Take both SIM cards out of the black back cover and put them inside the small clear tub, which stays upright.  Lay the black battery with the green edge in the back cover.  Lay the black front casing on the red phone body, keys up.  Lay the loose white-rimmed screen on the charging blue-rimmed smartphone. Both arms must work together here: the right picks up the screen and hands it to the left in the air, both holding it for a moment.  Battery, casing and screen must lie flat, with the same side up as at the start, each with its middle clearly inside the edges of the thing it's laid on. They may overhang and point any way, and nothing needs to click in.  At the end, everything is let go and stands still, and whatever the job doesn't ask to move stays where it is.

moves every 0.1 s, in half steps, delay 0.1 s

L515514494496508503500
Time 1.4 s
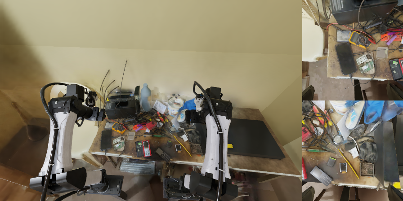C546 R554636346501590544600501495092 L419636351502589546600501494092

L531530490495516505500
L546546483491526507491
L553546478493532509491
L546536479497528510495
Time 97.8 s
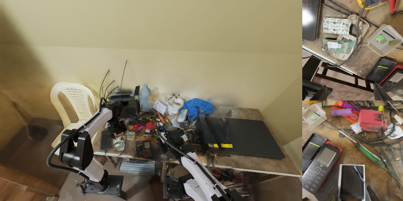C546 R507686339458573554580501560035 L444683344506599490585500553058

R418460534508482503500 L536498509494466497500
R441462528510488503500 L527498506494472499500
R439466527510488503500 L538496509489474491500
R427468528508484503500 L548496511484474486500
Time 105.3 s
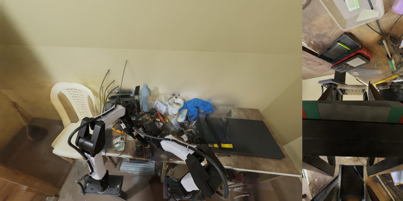C546 R474686345442572539556500583035 L472688347536590474556502583041

L500500500500500500488
L500500498500500500488
L500500498500500500488
L498500498500500500494
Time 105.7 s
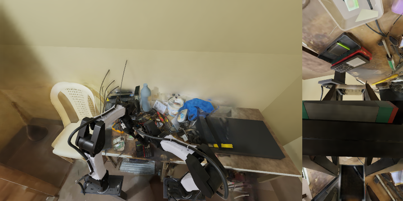C546 R474686345442572539556500583035 L472688347536590474556502583034

L498500498500500500494
L498500498500500500494
L500500498500500500504
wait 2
R502500502500500502524
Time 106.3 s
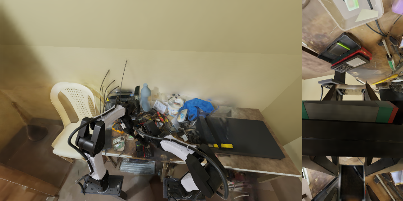C546 R474686345442572539556500583035 L472688347536590474556502583034

R502500502500500502524
R502500502500500500513
hold
hold
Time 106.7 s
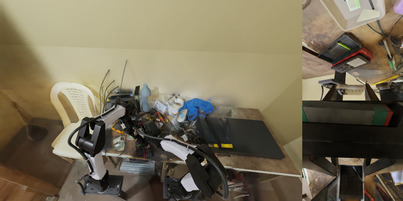C546 R474686345442572539556500583058 L472688347536590474556502583034

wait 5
R507500495 L480498513
R515500490 L461498524
R526502482 L437498527502492500500
R535510475 L417500528502486502500
R532524471495498497500 L428500520502488502500
R532530471494496497500 L424500507500486502500
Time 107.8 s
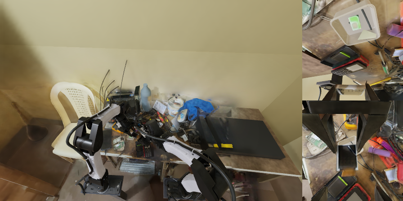C546 R477682345441569542557498582058 L463688352538590477549501587034

R532532471492496497500 L419500497501482504500
R534530471492496497500 L409496497503476504500
R535528473494500497500 L407490499505476503500
R535528477493506495500 L405490501507476505500
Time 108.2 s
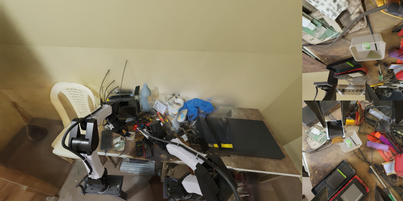C546 R481682343441569542557498582058 L451689352541589480537503593034

R537530479491510495500 L407492499507476505500
R540532484491514495500 L405494497505476505500
R543532488489518493500 L405494499505476505500
R545532490489518493500 L405494499505476505500
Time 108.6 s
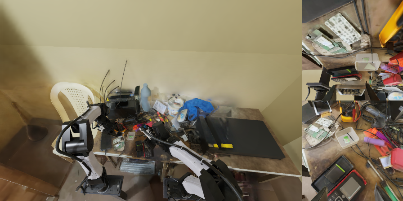C546 R485682342443569544560499580058 L436689353544589488520503598034

R545532492489520495500 L406496495505478505500
R545532492489522495500 L406500493503478508500
R543534490489522495500 L408502493503478508500
R550534493489524495500 L414520494501480506500
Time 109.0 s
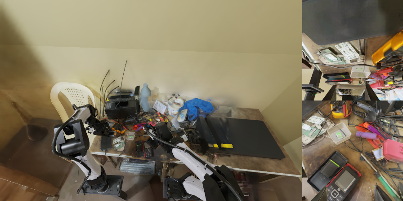C546 R490681342447570548566499575058 L422689353545589497504502600034

R555534492489526493500 L421538497501480506500
R543534492489520493500 L447538495499488504500
R539532492489520495500 L472550488494496503500
R539534490489518495500 L484552490
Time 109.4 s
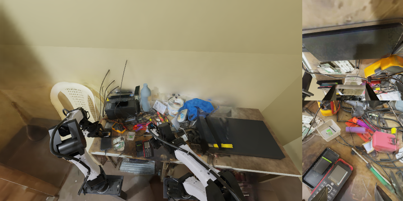C546 R496681343452571553573499568058 L412693353544590504492500600034

R541534490489520495500 L488554490494502503500
R533534489489516495500 L488542488494502503500
R535534489489516495500 L488536490
R537536489489516495500 L487532492
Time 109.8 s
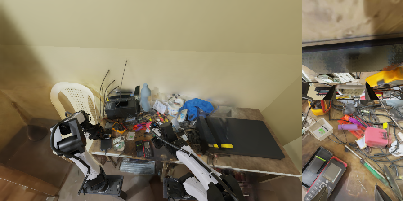C546 R500681344457571555578499562058 L412700353544590504492500600034

R537534489489516495500 L486530490
R531534488489514495500 L488526490
R527534488489512495500 L487526492
R525534488492512497500 L487528492
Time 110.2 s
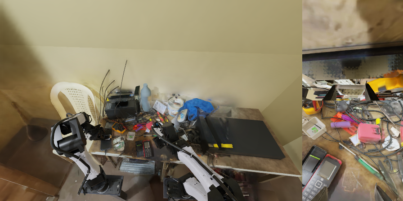C546 R503681344460572557582499558058 L412703353544590504492500600034

R525534488492512497500 L488528490
R524534486490510497500 L488526490
R518534487490508497500 L488520490
R514534488490506497500 L487514492
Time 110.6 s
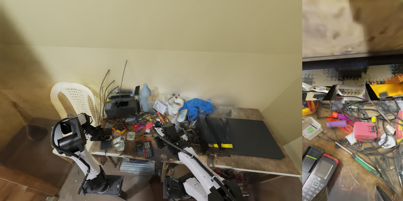C546 R505682344462572558584499555058 L412705353544590504492500600034

R512534486492506497500 L487512492
R512534486492504497500 L487512492
R512534486492504497500 L487512492
R510532486492504497500 L487512492
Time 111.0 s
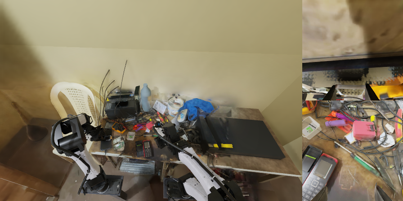C546 R506682344463572558584499554058 L412706353544590503492500600034

R510532486492504497500 L487512492
R510532486492504497500 L487510492
R510532486492504497500 L489508493
R510532486492504497500 L494504497
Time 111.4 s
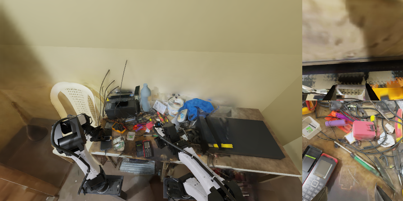C546 R506682344463572558584499554058 L411707353543590503492501600034

R509524491494504497500 L495504497
R505514495 L496504499
R504508499 L496504499
R502508498 L496504499
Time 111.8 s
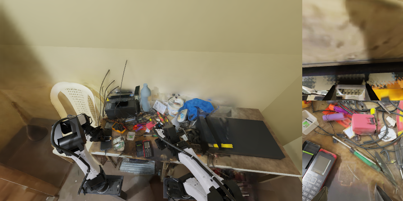C546 R507685343465574557585500553058 L411707352543590502492501600034

R502506498 L496502499
R502506498 L496502499
R500506498
R500506498
R500508498
R500506498
R502506498
R500506498
R500506498 L498500500500500500520
R500506498 L500500500500500500520
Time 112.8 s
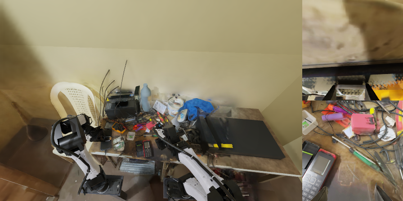C546 R507685343465574557585500552058 L411707352543590502493501600038

R500506498 L500500500500500500512
R500506498
R500506498
R500506498
R500506498
R500506498
R500506498
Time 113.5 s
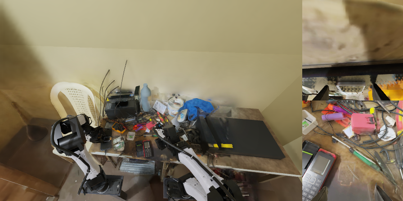C546 R507685343465574557585500552058 L411707352543590502493501600053

hold
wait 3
L495492509502500502500
L492482517505500503500
L491466519506500503500
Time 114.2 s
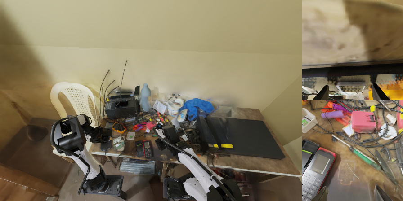C546 R507686343465575557585500552058 L410707352543590502493501600053

L489450522509500505500
L492436513504500516500
L495424507502500528500
L497404505502498540500
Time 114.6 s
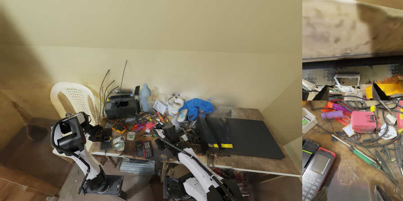C546 R507686343465575557585500552058 L409704353542591502493501600053

L496392501500496546500
L492400499498494547500
L488414498498492545500
L488442500501492532500
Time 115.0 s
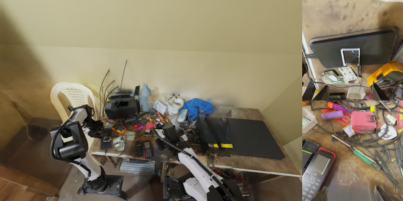C546 R507686343465575557585500552058 L410690353521598498496503600053

L488462500503492522500
L490472499504494512500
L494472501505496507500
L498472502507496505500
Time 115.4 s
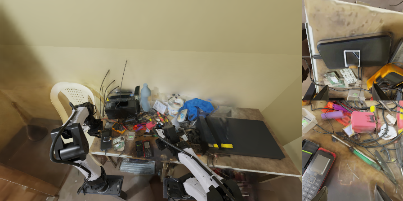C546 R507686343465575557585500552058 L409688352511599496494504600053

L500472502506496503500
L500472502506498503500
L501472504506498503500
L501472504506498503500
L501472504506498503500
L501472504506498503500
L501472504506498503500
